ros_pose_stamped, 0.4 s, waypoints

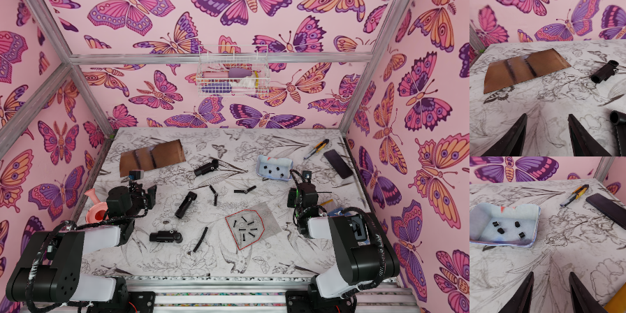R 376 -301 54, 84 -14 -53, -16 -99 2, 43. L 373 281 90, 91 -11 -41, -11 -99 1, 53. Camera -116 -51 884, 62 0 -78, 0 -100 -1
right_pose: {position: {x: 0.3755, y: -0.3014, z: 0.0544}, orientation: {x: 0.871, y: -0.065, z: 0.485, w: 0.046}}
right_gripper: {position: 0.0430}
left_pose: {position: {x: 0.3729, y: 0.2807, z: 0.0896}, orientation: {x: 0.838, y: -0.045, z: 0.542, w: 0.036}}
left_gripper: {position: 0.0526}

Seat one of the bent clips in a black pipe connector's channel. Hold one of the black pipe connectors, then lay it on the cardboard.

right_pose: {position: {x: 0.3781, y: -0.2289, z: 0.0632}, orientation: {x: 0.886, y: -0.293, z: 0.358, w: 0.045}}
right_gripper: {position: 0.0257}
left_pose: {position: {x: 0.2884, y: 0.1879, z: 0.0853}, orientation: {x: 0.895, y: -0.195, z: 0.393, w: 0.083}}
left_gripper: {position: 0.0519}
